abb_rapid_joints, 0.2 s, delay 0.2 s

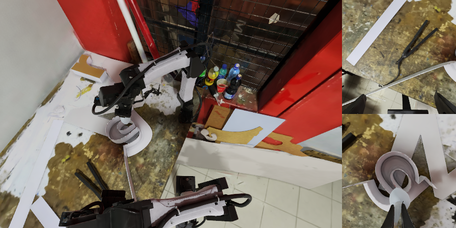R joints 30 88 86 -66 11 26, 317 -98 207, 41 3 -91, 4 -100 -1, 8. L joints 13 77 100 -85 6 12, 272 291 308, 48 1 -88, 1 -100 -1, 92. Camera 78 230 895, 1 -44 -90, -100 -3 0
T_ROB_R: MoveAbsJ [29.6,88.2,85.8,-66.0,11.0,25.8], vmax, fine, tool0;
T_ROB_R: g_MoveTo 8.4;
T_ROB_L: MoveAbsJ [12.5,76.9,99.8,-85.2,5.9,11.6], vmax, fine, tool0;
T_ROB_L: g_MoveTo 91.8;

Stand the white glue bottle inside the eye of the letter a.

T_ROB_R: MoveAbsJ [30.2,90.7,81.1,-58.8,16.9,34.4], vmax, fine, tool0;
T_ROB_R: g_MoveTo 0.0;
